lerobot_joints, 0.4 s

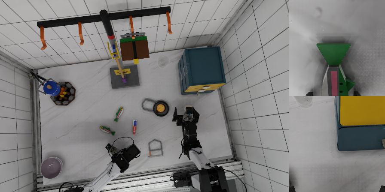R joints 1 90 22 41 8 4, 383 -321 73, 88 -12 -46, -13 -99 1, 94. L joints -57 105 60 -47 0 -102, 163 52 14, -1 1 -100, 70 -71 -2, 41. Camera 283 -74 1164, 19 -3 -98, -14 -99 0
{"right_j1.pos": 0.8, "right_j2.pos": 90.1, "right_j3.pos": 22.1, "right_j4.pos": 40.6, "right_j5.pos": 7.7, "right_j6.pos": 3.7, "right_grip.pos": 100, "left_j1.pos": -56.7, "left_j2.pos": 104.7, "left_j3.pos": 60.2, "left_j4.pos": -46.5, "left_j5.pos": 0.0, "left_j6.pos": -102.0, "left_grip.pos": 44}

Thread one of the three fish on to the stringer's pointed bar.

{"right_j1.pos": 5.2, "right_j2.pos": 72.5, "right_j3.pos": 26.8, "right_j4.pos": 2.8, "right_j5.pos": 2.3, "right_j6.pos": 9.0, "right_grip.pos": 65, "left_j1.pos": -55.0, "left_j2.pos": 101.7, "left_j3.pos": 68.2, "left_j4.pos": -58.3, "left_j5.pos": -3.9, "left_j6.pos": -102.0, "left_grip.pos": 45}
